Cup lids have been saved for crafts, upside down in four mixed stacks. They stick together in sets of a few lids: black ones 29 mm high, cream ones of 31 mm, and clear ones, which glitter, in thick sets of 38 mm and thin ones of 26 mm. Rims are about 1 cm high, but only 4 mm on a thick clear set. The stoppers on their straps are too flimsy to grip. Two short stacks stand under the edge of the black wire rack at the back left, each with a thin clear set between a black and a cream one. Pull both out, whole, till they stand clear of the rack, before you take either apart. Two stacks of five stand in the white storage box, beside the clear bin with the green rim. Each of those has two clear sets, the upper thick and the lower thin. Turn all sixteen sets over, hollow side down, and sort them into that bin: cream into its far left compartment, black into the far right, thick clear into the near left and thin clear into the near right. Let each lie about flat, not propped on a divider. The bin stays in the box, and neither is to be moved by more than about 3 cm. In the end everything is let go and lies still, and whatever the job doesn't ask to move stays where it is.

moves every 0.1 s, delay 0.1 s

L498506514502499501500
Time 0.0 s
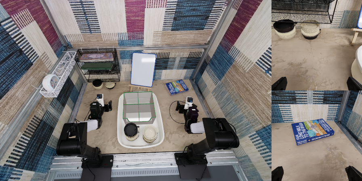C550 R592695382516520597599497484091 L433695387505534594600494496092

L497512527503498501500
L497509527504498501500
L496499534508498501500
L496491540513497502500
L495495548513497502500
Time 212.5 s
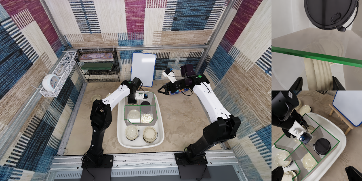C550 R543648377431563536565530570091 L490694389505597523505523403046

L500495484482503497500
L500496486487503498500
L499498486491503499500
L499489488494503500500
L500480493497503499500
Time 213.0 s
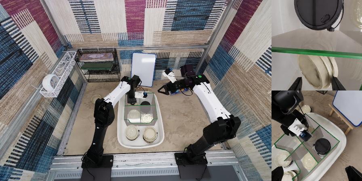C550 R543648377431563536565530570091 L490694387507599509506508401047

L500470496505503499500
L499466496511503500500
L499465492511496499500
L500457494512488495500
L503456494512482492500
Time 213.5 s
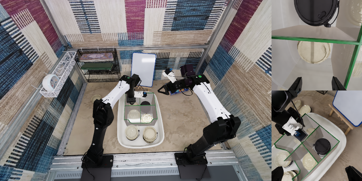C550 R543648377431563536565530570091 L489687385507599513510512401047

L503463493509478491500
L503471491507476491500
L504475491507475490500
L504477490507474490460
L504475491508474489460
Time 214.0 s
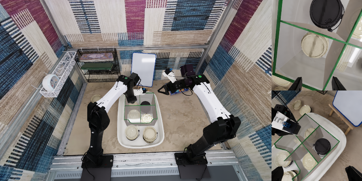C550 R543648377431563536565530570091 L489680380510597520538515409027

L505475492509473489473
L505477493509473489500
L505479493509473489500
L504481494509473489500
L504483495509473488500
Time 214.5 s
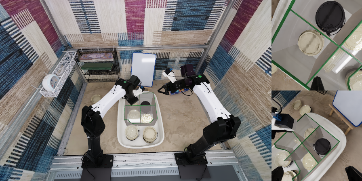C550 R543648377431563536565530570091 L489678374512596527566513426000

L504484495509473488500
L504486496509473488500
L504488496510473489500
L504491497510473489500
L503493498510473489500
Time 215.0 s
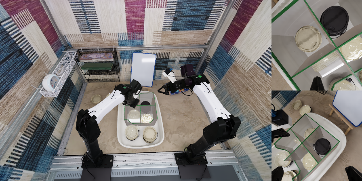C550 R543648377431563536565530570091 L490680369511594533585509448000

L503490502510479490500
L502490505509484492500
L502489507509488493500
L502491505509490494500
L502492504508491495500
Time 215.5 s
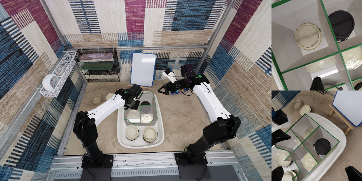C550 R543648377431563536565530570091 L490684367509592538595503470000

L502491503508491495500
L502490504508492495500
L501488504508494496500
L501485505508496497500
L501483505508498498500
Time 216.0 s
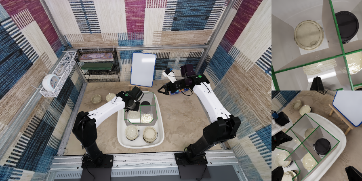C550 R543648377431563536565530570091 L490687366508591540597501477000

L501483504507499498500
L501484503507500498500
L500484503506500498500
L500486503506500499500
L500491503504500500500
